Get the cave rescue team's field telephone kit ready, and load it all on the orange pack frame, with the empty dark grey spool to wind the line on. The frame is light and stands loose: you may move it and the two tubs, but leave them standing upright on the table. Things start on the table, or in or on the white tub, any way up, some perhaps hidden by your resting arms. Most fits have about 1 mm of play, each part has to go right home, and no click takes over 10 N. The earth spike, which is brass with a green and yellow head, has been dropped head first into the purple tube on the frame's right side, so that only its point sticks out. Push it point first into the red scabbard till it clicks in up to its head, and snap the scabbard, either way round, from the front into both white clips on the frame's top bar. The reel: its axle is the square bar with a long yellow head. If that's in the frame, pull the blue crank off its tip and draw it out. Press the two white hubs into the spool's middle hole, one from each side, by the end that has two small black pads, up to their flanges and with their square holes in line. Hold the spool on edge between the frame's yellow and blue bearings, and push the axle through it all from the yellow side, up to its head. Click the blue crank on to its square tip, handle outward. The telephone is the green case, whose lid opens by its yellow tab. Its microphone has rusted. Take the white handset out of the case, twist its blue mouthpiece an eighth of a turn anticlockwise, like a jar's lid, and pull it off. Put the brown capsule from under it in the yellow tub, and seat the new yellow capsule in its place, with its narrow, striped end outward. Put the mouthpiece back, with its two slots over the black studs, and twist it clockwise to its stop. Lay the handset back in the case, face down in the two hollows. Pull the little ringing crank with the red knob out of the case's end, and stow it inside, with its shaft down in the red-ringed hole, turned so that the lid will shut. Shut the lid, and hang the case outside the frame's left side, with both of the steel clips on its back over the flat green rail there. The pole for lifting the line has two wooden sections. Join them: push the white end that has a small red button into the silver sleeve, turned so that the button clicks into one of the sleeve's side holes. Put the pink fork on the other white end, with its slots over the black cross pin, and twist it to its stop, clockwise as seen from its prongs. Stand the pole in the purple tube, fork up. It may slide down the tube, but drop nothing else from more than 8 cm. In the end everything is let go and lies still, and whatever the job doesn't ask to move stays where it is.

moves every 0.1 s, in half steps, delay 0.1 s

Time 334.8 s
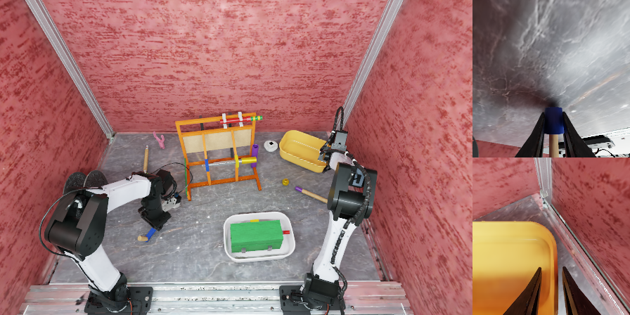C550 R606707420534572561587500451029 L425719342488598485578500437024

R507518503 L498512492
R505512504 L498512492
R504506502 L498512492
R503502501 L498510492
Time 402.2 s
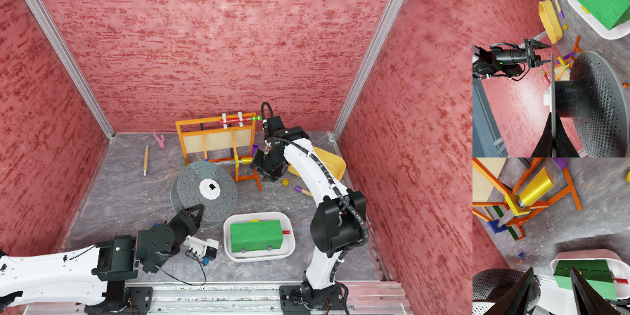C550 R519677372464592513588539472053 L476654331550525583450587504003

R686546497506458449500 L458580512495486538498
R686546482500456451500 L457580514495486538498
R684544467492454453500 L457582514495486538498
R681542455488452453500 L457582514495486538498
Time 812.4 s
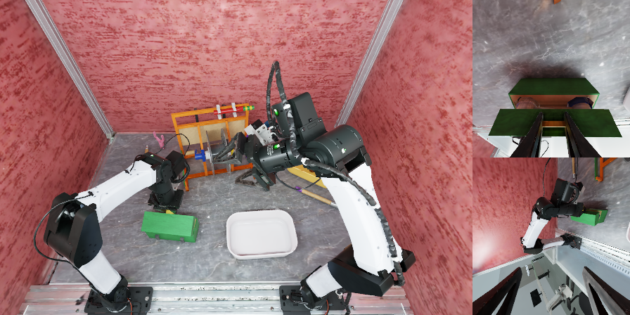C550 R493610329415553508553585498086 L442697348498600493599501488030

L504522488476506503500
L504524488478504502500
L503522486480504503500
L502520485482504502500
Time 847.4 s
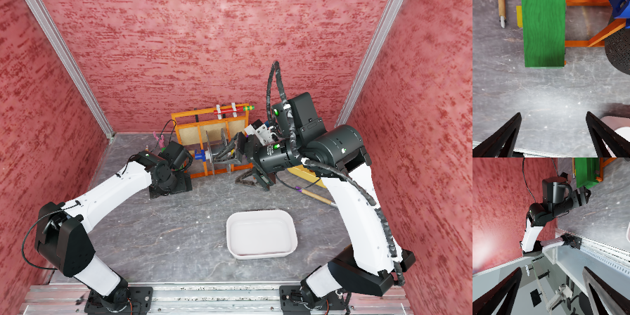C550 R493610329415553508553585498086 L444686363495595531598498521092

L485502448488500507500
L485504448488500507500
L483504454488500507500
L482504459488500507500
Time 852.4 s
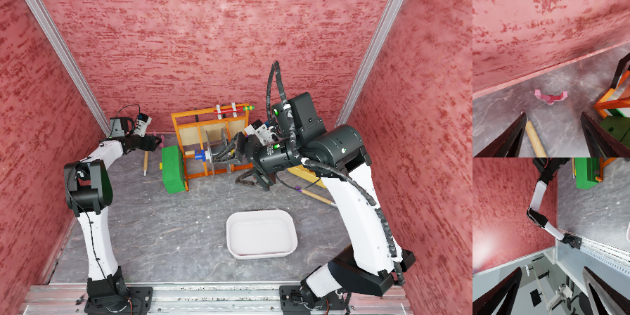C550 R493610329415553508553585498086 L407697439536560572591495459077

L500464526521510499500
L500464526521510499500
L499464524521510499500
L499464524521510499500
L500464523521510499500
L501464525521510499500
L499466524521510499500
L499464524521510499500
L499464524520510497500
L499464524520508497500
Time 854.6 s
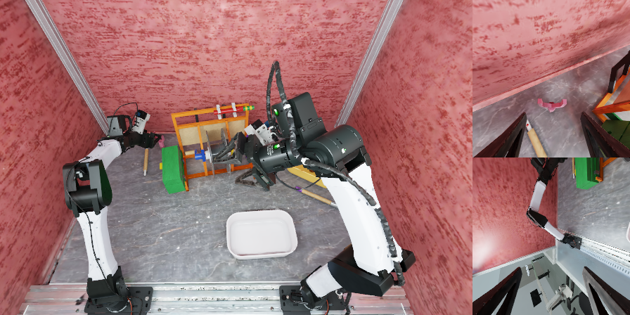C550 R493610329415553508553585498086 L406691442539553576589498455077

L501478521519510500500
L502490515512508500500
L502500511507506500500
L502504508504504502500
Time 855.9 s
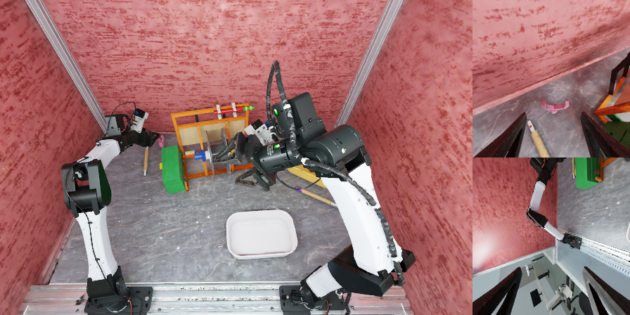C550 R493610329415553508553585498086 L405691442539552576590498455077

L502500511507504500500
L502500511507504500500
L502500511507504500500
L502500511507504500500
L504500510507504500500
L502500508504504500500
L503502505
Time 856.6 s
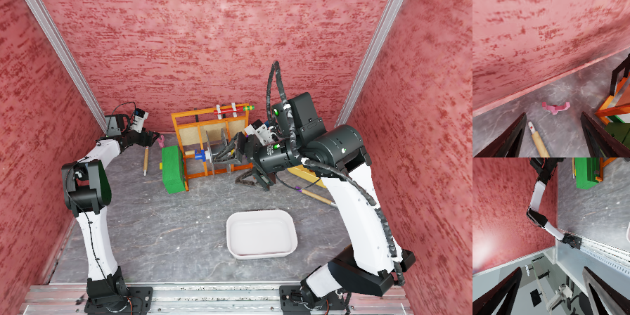C550 R493610329415553508553585498087 L405691443539551577590499455077

L503500505
L503498505
L503496505
L505496504
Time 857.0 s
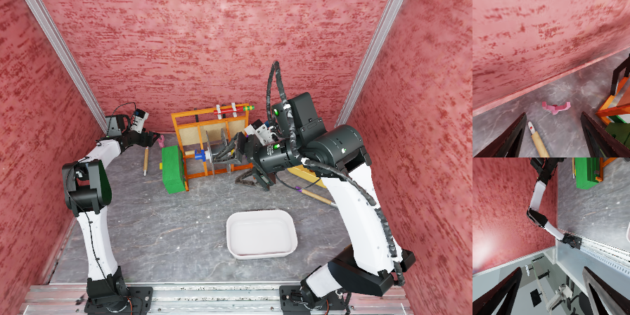C550 R493610329415553508553585498087 L405691443539551577590499455077

L505494504504504500500
L503494505504504500500
L502498503503504501500
L504504500498502501500
L503508498
L503508498
L503506498
L503508498
L503508498
L503508498
L503508498
L503508498
L503506498
L503508498
L503506498
L503506498
L503508498
L503506498
L503506498
L509518506
L514526515
L517532520
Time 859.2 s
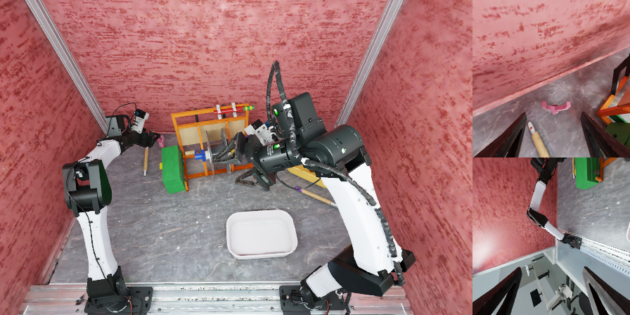C550 R493610329415553508553585498087 L406693443539552576589499455077

L513518520503500501500
L507496524508500502500
L502478527513498502500
L502478529514498501500
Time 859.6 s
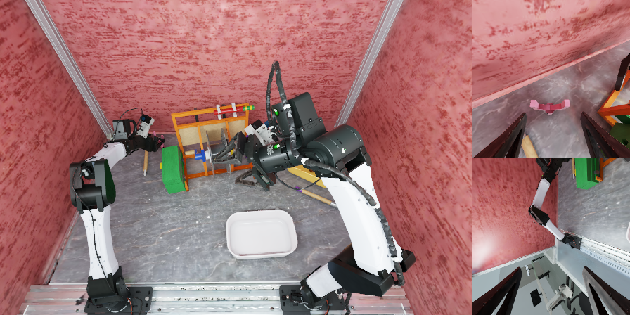C550 R493610329415553508553585498087 L409700443540555573589497454077

L503484528512498500500
L505488527510498501500
L506488525510498501500
L502480522510498501500
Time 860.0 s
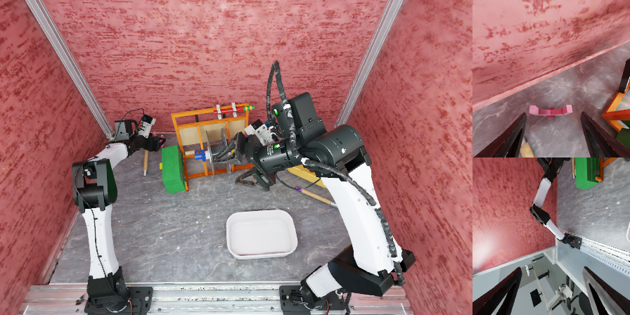C550 R493610329415553508553585498087 L409702445540554574588498453077

L500476519509498499500
L497474518509498499500
L497474518509498499500
L496474517509498499500
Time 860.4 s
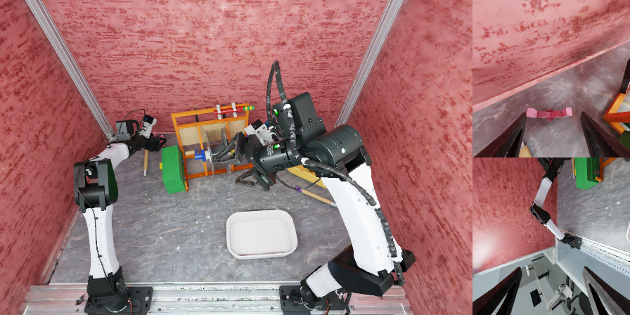C550 R493610329415553508553585498087 L410702446540553574588499453077

L496476517509498499500
L496476517509498499500
L498476515507498500500
L498478515507498500500
L498478515506498499500
L497478514506498499500
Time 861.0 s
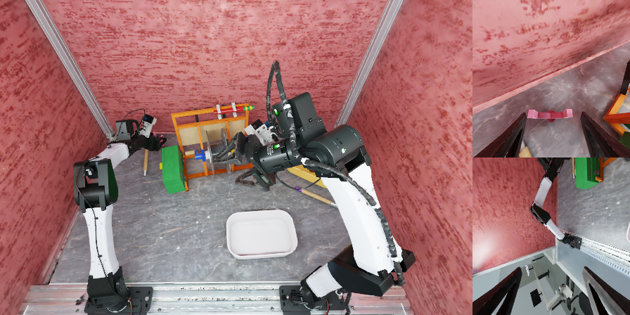C550 R493610329415553508553585498087 L410702446540553575588499453077

L497478514506498499500
L497478514506498499500
L497480514506498499500
L497478514506498499500
L497480514506498499500
L498480513506498499500
L497478514506498499500
L497478514506498499500
L498478513506498499500
L496470517509498499500
L495462522511496498500
L496462521511496498500
L496466521511496498500
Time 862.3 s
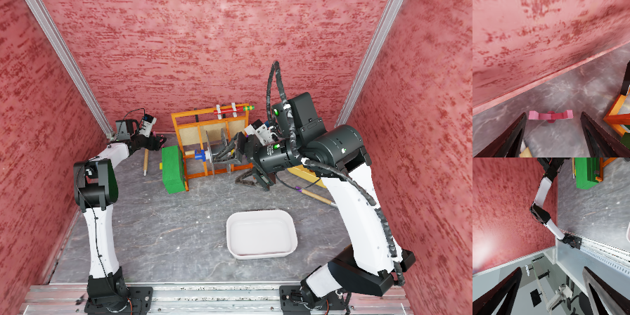C550 R493610329415553508553585498087 L410701447540552575588499453077

L497478514506498499500
L496486509
L497490507503498501500
L499492506
L497492507
L497492507
L499492506
L499492506
L499492506
L499492506
L499492506
L499492506
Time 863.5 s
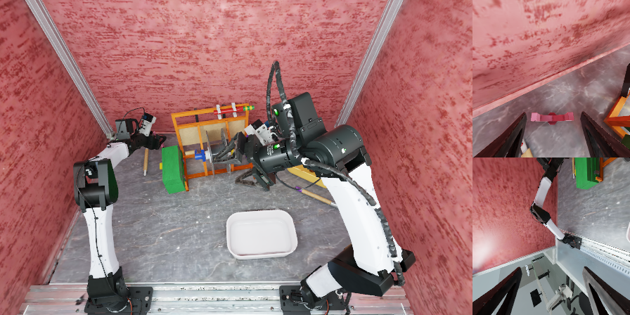C550 R493610329415553508553585498087 L410700447540552576588500453077

L499492506
L499490506
L499490506
L499492506
L500490504
L501498509
L503504512
L504510514
L504506514
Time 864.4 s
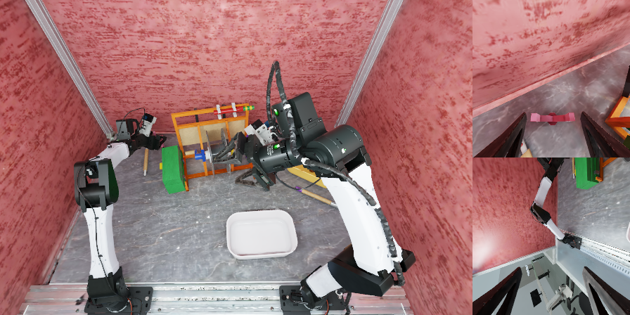C550 R493610329415553508553585498087 L410702447540552576589500454077

L502500515
L502492518506500499500
L503492520506500499500
L503494520506500499500
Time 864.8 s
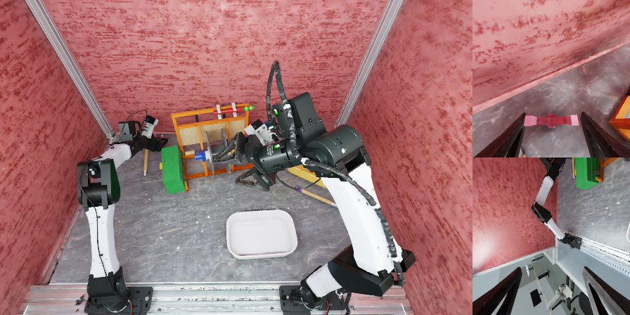C550 R493610329415553508553585498087 L410705448540553575589500453077

L502494515
L502490511
L501484509
L499482510
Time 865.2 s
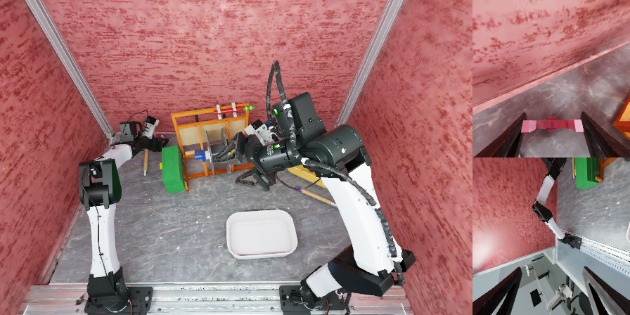C550 R493610329415553508553585498087 L411706449540553575588500453077

L501482509
L501482509
L501482509
L501484509
L499484510
L501484509
L500486507
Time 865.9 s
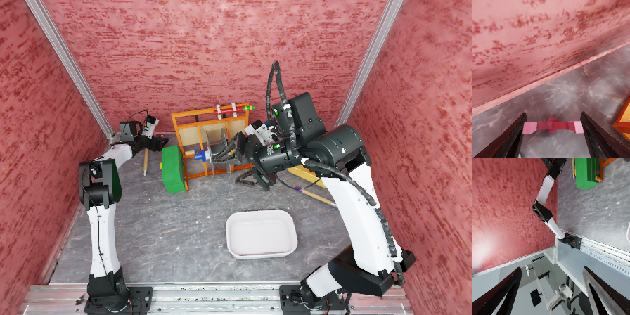C550 R493610329415553508553585498087 L411705449540552576588500453077

L499490506
L500490504
L500490504
L500490504
L500490504
L500492504
L500492504
L500492504
L500492504
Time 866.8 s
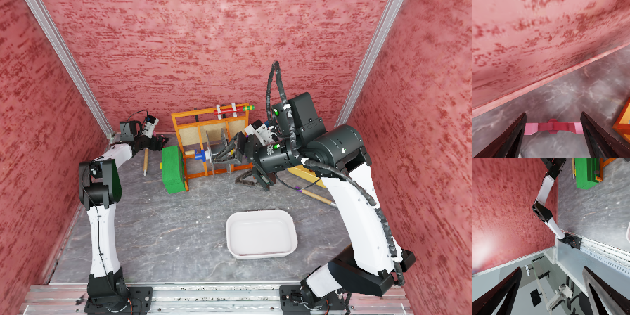C550 R493610329415553508553585498087 L411705450540551576589500454077

L500492504
L499494503
hold
hold
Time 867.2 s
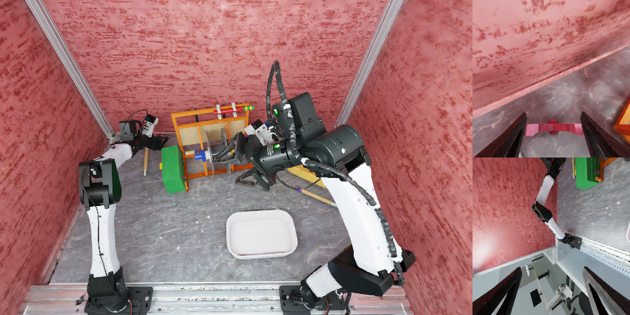C550 R493610329415553508553585498087 L411704450540551576589500454077

hold
L501498502500500500465
L501498502500500500465
L501498502500500500482
L500502500500500500490
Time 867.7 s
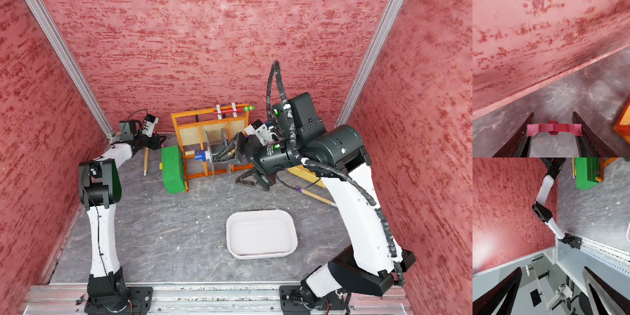C550 R493610329415553508553585498087 L411704450540551576589500454053

L500502500500500500490
L500500500500500500489
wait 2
L500482500
L500464500
L500446500
L501434497
L501428494
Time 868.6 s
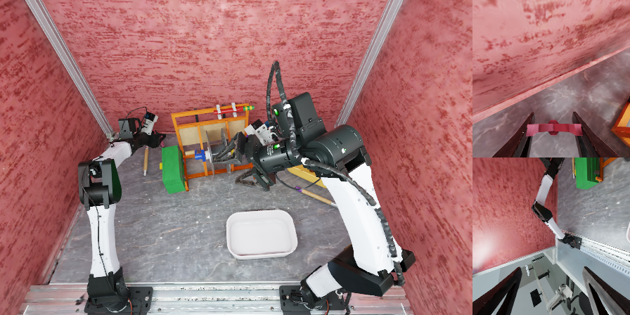C550 R493610329415553508553585498087 L411701451540550577589501454053

L502424492
L501434490
L501444490
L502454487
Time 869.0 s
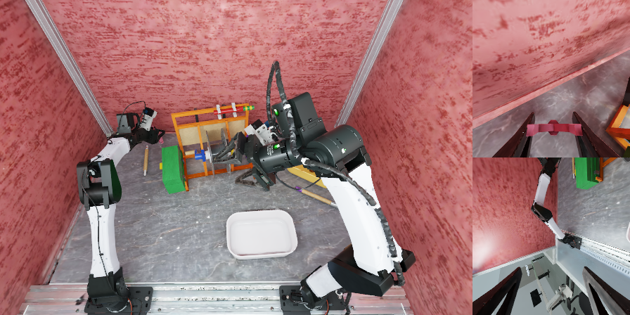C550 R493610329415553508553585498087 L411697452540551576589500454053

L501454490
L500450493
L500448493
L500448493
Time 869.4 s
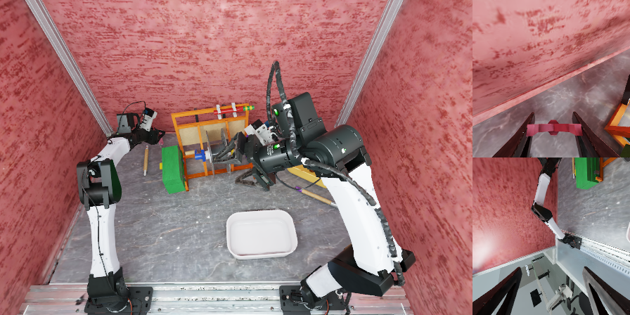C550 R493610329415553508553585498087 L411697451540553575589499454053

L501448494
L501448494
L501448494
L501448494
L501448494
L500448493
L500500500500500500490
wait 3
L482482467504510510490
L462468434507520519490
L455456384511532526490
L446422357518542529490
L461410341521548522490
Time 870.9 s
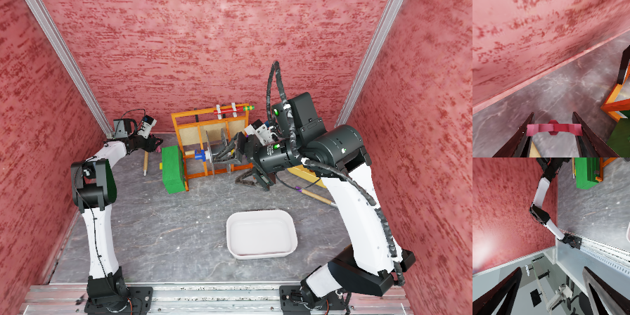C550 R493610329415553508553585498087 L407701440542558570584503446053

L487420334519552516490
L526462324509552504490
L552500318496552493490
L563516320487546482490
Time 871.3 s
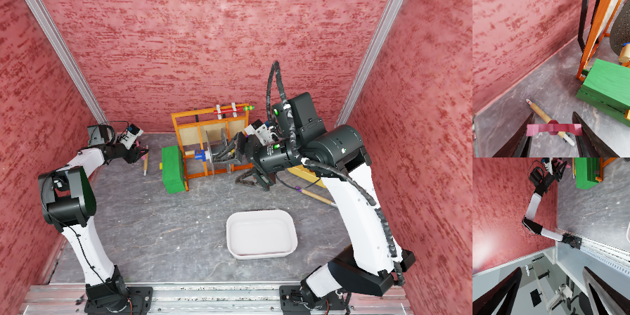C550 R493610329415553508553585498087 L403691417551556565571515432053

L566514324484542474490
L556512351487532475490
L549512374490526476490
L535526415495518480490
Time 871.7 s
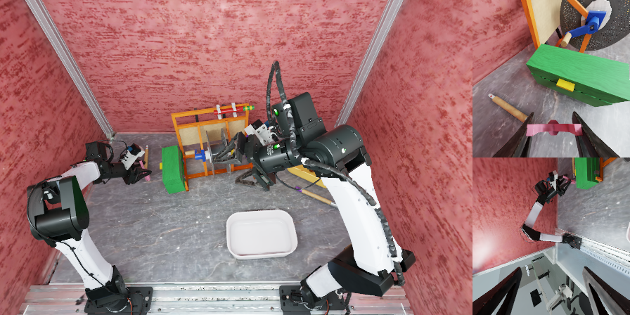C550 R493610329415553508553585498087 L411696394565557551559504420053

L523540441497514483490
L515528463499508487490
L509514476500506488490
L508506479498504489490
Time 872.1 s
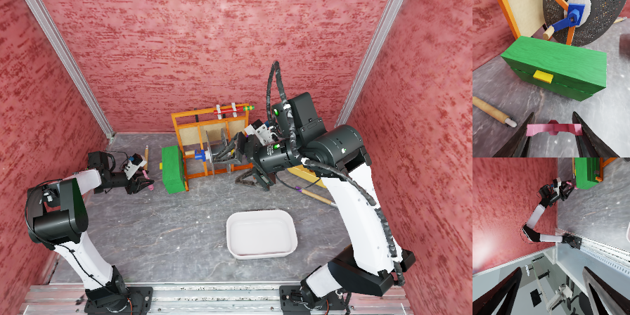C550 R493610329415553508553585498087 L414700388569555547555501417053

L507506477495504489490
L508508474494504490490
L508508474493504488490
L508508474493504488490
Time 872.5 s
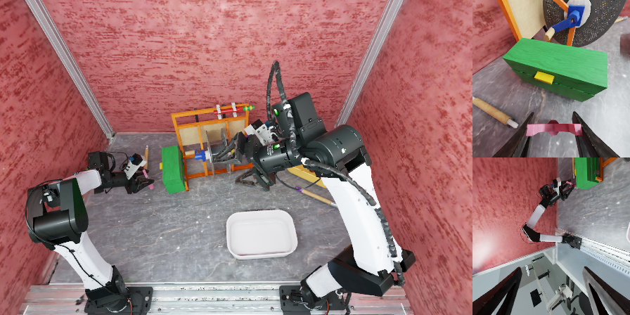C550 R493610329415553508553585498087 L414700388569554548555503417053

L508508474493504488490
L508508474493504488490
L508508474493504488490
L508510474492504491490
L506510480493502493490
L506506487495502496490
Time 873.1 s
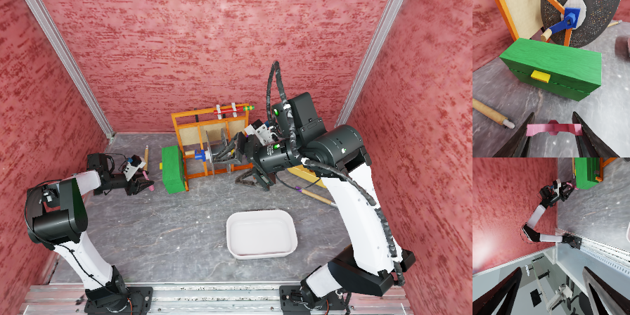C550 R493610329415553508553585498087 L414700386572552546554500416053

L504504491
L503502493
L501502494
L501504494
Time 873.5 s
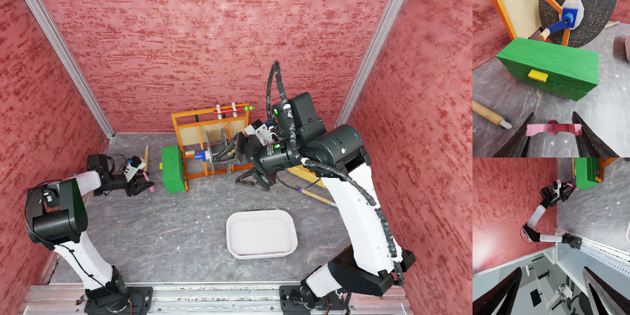C550 R493610329415553508553585498087 L414701386572552546554500416053

L501504494
L501502494
L501502494
L501502494
L501502494
L501502494
L501502494
L501502494
L501502497
L501502497
hold
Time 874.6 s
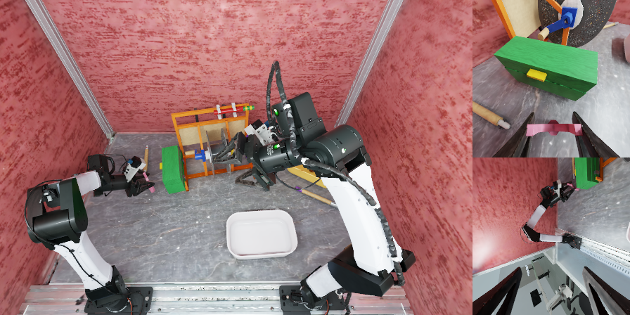C550 R493610329415553508553585498087 L415701385573552545554498416053

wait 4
L500508500
L500514500
L500516500
L499516503
L499514506
L498514508
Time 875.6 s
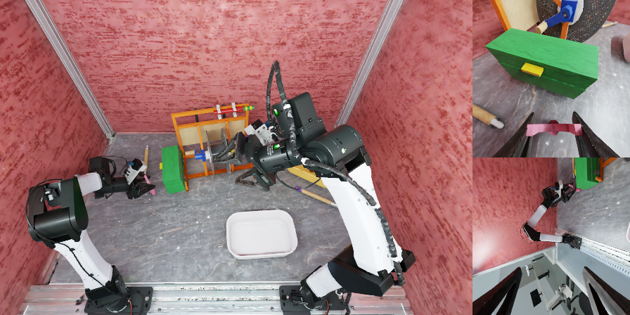C550 R493610329415553508553585498087 L415704384573552544554496416053

L498510508
L497508507
L496508505
L496508505
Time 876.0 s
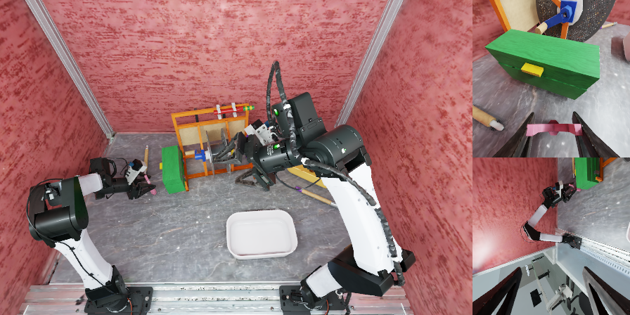C550 R493610329415553508553585498087 L415704384574551544553497415053

L496508505
L496508505
L496508505
L497508502
L497508502
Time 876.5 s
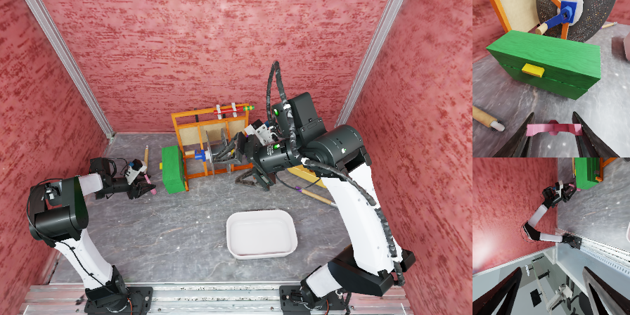C550 R493610329415553508553585498087 L415704385574550545553498415053

L496508500
L497508499
L497508499
L497508499
R506520534491514494500 L500504500498498501540
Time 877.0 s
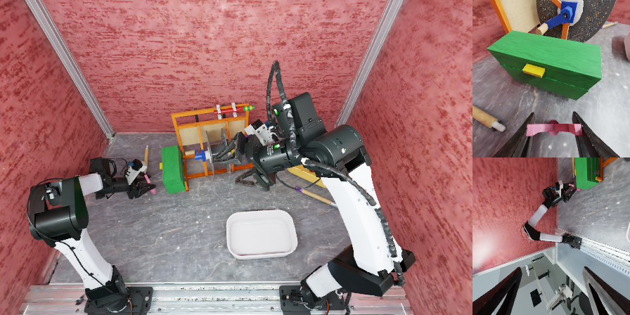C550 R493610329415553508553585498087 L415704385574550545553498415053

R513540567484526489500 L500500500500500500540
R527570605475542482500 L500498500500500500526
R536592628469552477500 L499492503
R548602635467556476500 L499490503
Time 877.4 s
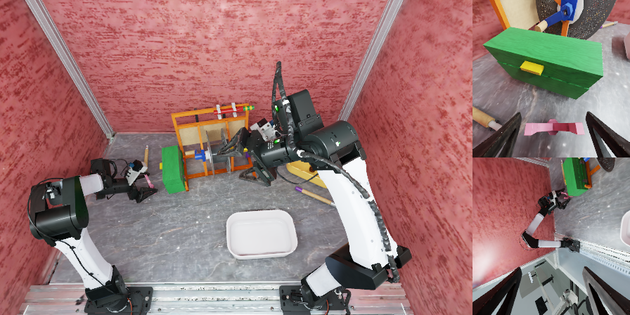C550 R495615338419557515556582484087 L415705385574550545553498415092

R555598633470558478500 L499492503
R569600624470560478500 L492478498
R577600617471560480500 L485464495
R586600609470560481460 L477444489
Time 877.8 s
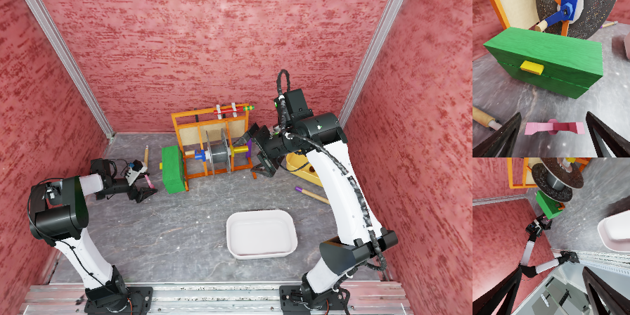C550 R505631358433570525556570455087 L415706384574551544553497415092

R593604605470560481460 L472422489
R601606593470560481469 L471400502510498505500
R608608584469560479489 L472390512515494509500
R616608570469560479495 L471372537521482515500
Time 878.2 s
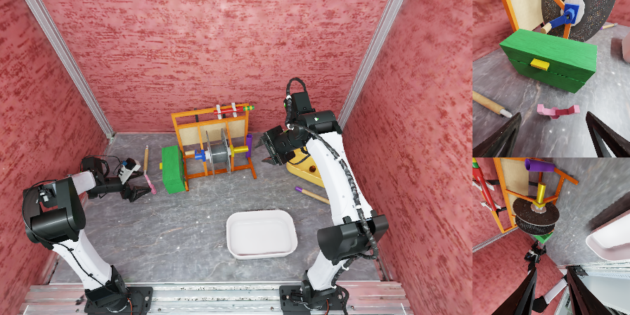C550 R519647373448580531544556429040 L410700384572552546555497417092

R620610562467560480500 L465362557525472522500
R625612548467560480500 L455350579527456521500
R629612538467562480500 L448340595529444520500
R631614523465560481500 L448396614509422511500
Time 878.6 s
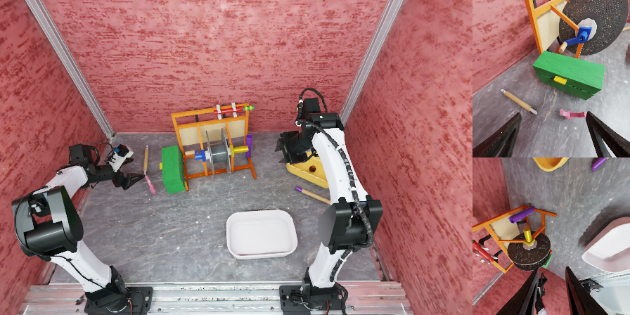C550 R538662382465589530524540411038 L404685391561553559565509425092

R632612513465560481500 L450450629492404502500
R635614499465560481500 L455524622477398493460
R635612487465560481500 L452576614468394489460
R635612471463560483500 L449606592470392490465
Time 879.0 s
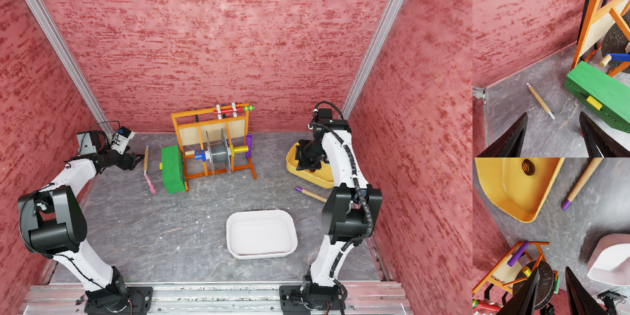C550 R558679385479595524498524403038 L400685407534561572588506453063

R634608462462560481500 L453602580478392495485
R629608449462560481500 L459564567493402500492
R622604439461558482500 L463532562505414504500
R601588438465550484500 L465486554515438505500
